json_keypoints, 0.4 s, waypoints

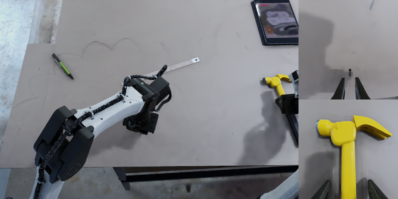R 410 -512 24, 55 8 -83, 14 -99 -1, 57. L 286 22 31, -8 2 -100, -26 -97 0, 16. Camera -4 4 874, 44 -1 -90, 0 -100 2
{"right": {"points": [343.5, -522.2, 123.3, 404.6, -473.9, 24.1, 415.4, -550.5, 23.6]}, "left": {"points": [296.0, 19.5, 150.2, 281.8, 4.3, 30.6, 291.2, 39.1, 30.5]}}

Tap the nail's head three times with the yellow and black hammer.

{"right": {"points": [343.1, -522.0, 121.3, 403.7, -473.1, 22.0, 414.6, -550.0, 21.2]}, "left": {"points": [296.2, 18.7, 142.7, 281.2, 4.7, 23.1, 290.6, 38.5, 23.1]}}
